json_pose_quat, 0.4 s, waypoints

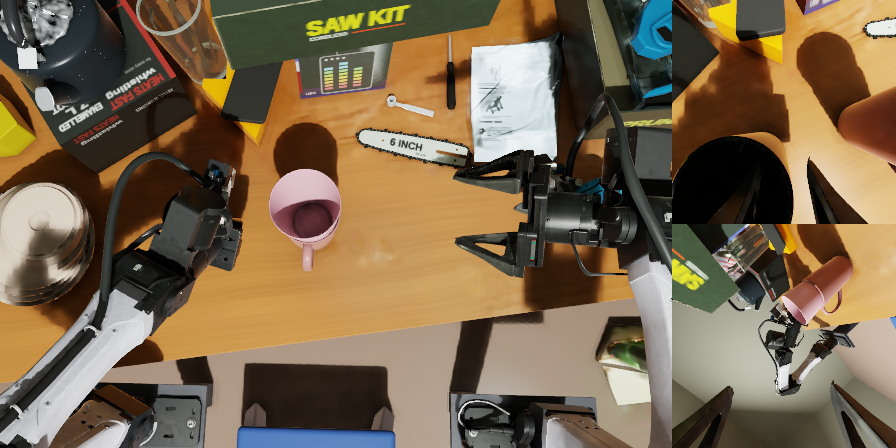R 277 -151 286, 13 93 -33, -64 -18 -75, 91. L 300 176 86, 53 -12 -84, -26 -96 -3, 42. Camera 109 -3 954, 22 1 -98, 3 -100 0
{"right": {"position": [0.277, -0.151, 0.286], "rotation": [0.559, -0.752, 0.315, 0.148], "gripper": 0.091}, "left": {"position": [0.300, 0.176, 0.086], "rotation": [0.025, 0.950, -0.130, 0.282], "gripper": 0.042}}

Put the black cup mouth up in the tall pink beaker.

{"right": {"gripper": 0.092}, "left": {"position": [0.299, 0.174, 0.081], "rotation": [0.021, 0.952, -0.132, 0.275]}}
